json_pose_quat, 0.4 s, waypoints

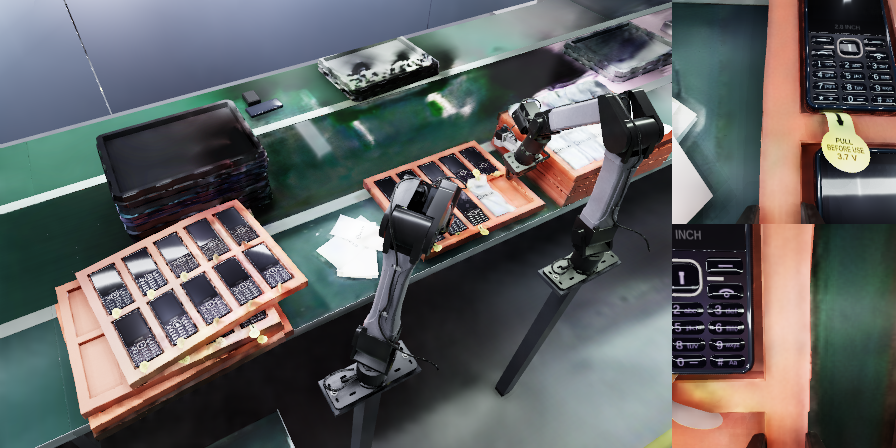R 335 -375 38, 26 -6 -96, -1 -100 5, 20. L 319 14 38, 69 -5 -72, -2 -100 4, 20. Camera -359 584 1004, 59 -31 -75, -47 -88 0
{"right": {"position": [0.335, -0.375, 0.038], "rotation": [0.028, 0.991, -0.002, 0.130], "gripper": 0.020}, "left": {"position": [0.319, 0.014, 0.038], "rotation": [0.024, 0.927, -0.001, 0.375], "gripper": 0.020}}

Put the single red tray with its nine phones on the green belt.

{"right": {"position": [0.350, -0.363, 0.068], "rotation": [-0.001, 0.986, 0.004, 0.169], "gripper": 0.000}, "left": {"position": [0.323, 0.022, 0.060], "rotation": [0.020, 0.922, 0.001, 0.388], "gripper": 0.000}}
